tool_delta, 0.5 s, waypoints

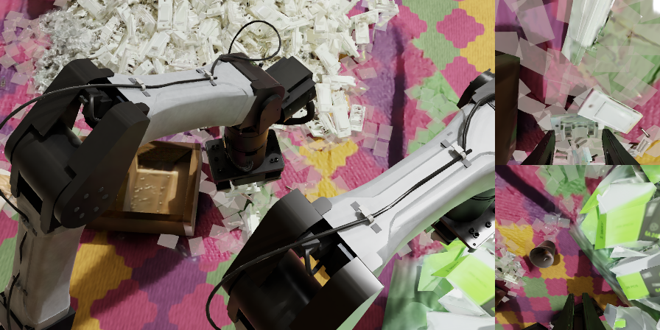R 226 688 279, -2 100 -1, 62 0 -78, 9. L -7 841 418, -4 100 -1, 97 4 23, 47. Camera 870, 0 88 47, 100 0 0

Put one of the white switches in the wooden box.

R501500499500500500499 L498500505501501501499
